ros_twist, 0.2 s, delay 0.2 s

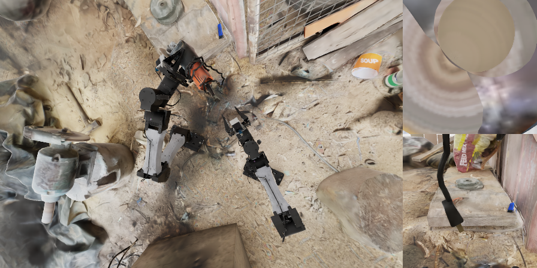R 207 34 249, 58 82 -4, 82 -58 0, 61. L 317 218 476, 96 -24 10, 1 42 91, 54. Camera 167 -50 1118, -11 18 -98, 39 -90 -21

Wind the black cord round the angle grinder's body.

right_twist: {linear: {x: 0.001, y: 0.002, z: 0.000}, angular: {x: 0.00, y: 0.00, z: 0.00}}
right_gripper: {position: 0.060}
left_twist: {linear: {x: 0.000, y: 0.000, z: 0.002}, angular: {x: 0.00, y: 0.00, z: 0.02}}
left_gripper: {position: 0.014}
